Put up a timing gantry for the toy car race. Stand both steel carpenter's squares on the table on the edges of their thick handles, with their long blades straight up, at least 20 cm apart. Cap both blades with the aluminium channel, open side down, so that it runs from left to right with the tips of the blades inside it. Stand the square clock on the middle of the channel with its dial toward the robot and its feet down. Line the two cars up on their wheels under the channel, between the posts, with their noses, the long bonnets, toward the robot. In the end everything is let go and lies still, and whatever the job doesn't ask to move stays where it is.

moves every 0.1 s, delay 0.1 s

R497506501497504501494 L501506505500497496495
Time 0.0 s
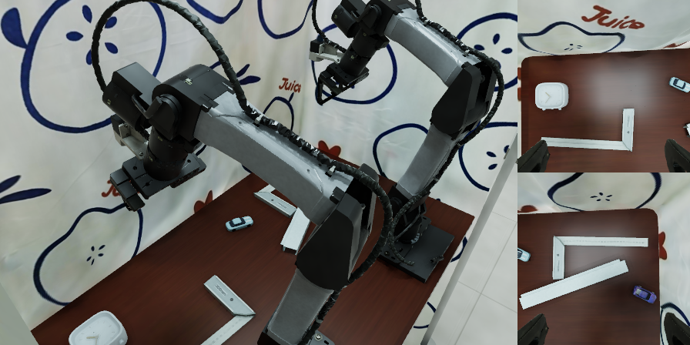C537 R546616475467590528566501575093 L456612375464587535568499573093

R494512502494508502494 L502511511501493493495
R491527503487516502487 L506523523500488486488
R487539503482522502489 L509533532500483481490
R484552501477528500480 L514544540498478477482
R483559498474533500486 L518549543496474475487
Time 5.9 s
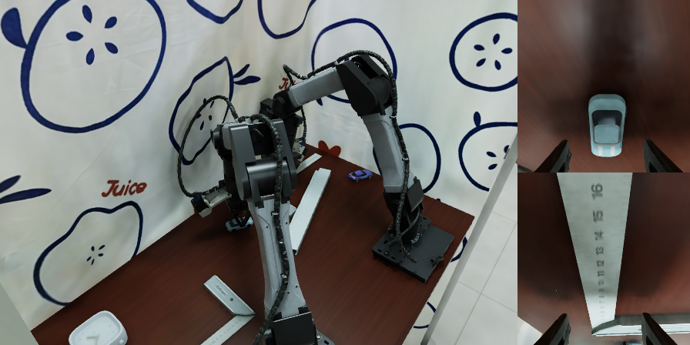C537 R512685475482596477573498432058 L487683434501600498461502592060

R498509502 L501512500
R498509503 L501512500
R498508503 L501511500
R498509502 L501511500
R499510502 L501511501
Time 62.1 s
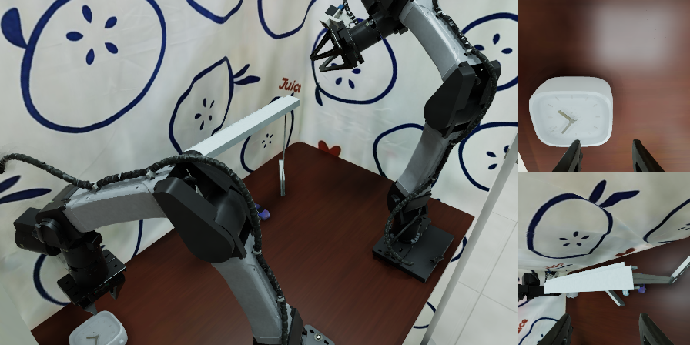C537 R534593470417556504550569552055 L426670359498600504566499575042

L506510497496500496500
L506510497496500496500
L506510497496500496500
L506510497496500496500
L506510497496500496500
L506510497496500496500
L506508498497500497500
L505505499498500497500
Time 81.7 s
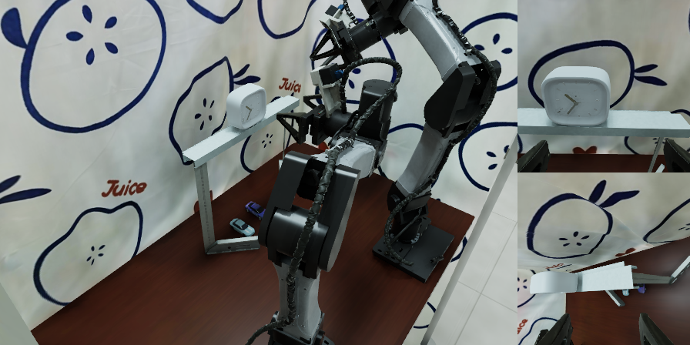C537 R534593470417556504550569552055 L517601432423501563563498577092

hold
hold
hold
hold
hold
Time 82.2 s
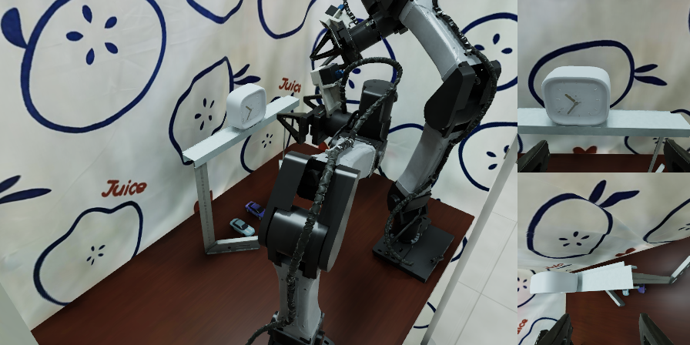C537 R534593470417556504550569552055 L518601432423501563563498577092

hold
hold
hold
hold
hold
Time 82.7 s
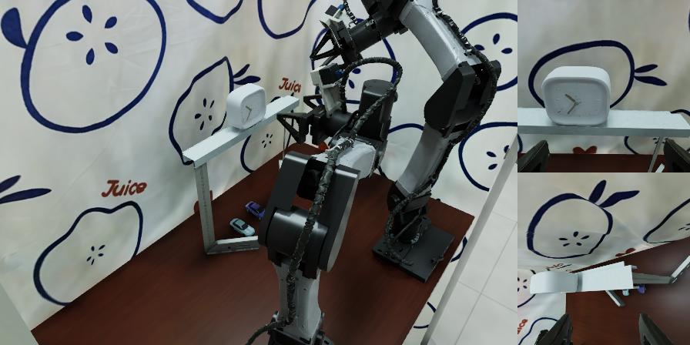C537 R534593470417556504550569552055 L518601432423501563563498577092

hold
hold
hold
hold
hold
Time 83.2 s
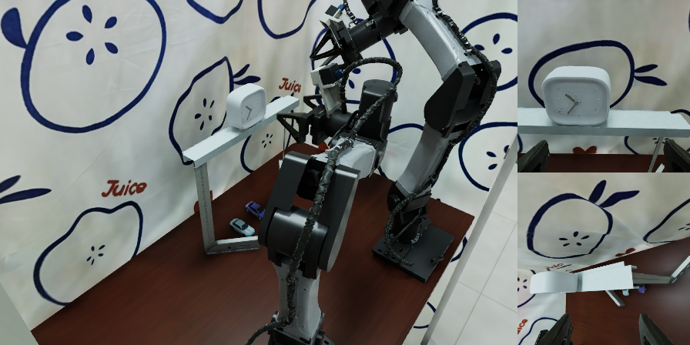C537 R534593470417556504550569552055 L518601432423501563563498577092

done
